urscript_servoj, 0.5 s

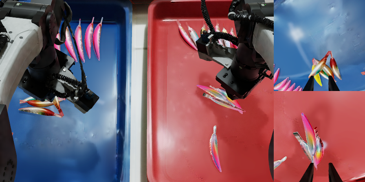R joints 3 129 107 -68 0 -43, 433 -212 45, -1 0 -100, 71 -70 -1, 25. L joints -8 127 107 -70 0 115, 423 170 62, 0 0 -100, -84 55 1, 25. Camera 10 3 859, 46 -1 -89, -1 -100 0
servoj([0.0447, 2.2579, 1.8678, -1.1928, 0.0003, -0.7466]) # right
rq_move(187) # right
servoj([-0.1424, 2.2088, 1.8608, -1.2250, -0.0009, 2.0080]) # left
rq_move(188) # left

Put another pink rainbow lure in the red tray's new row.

servoj([0.0342, 2.2371, 1.8691, -1.1951, -0.0007, -0.7393]) # right
rq_move(201) # right
servoj([-0.1428, 2.2158, 1.8802, -1.2424, -0.0019, 2.0230]) # left
rq_move(152) # left
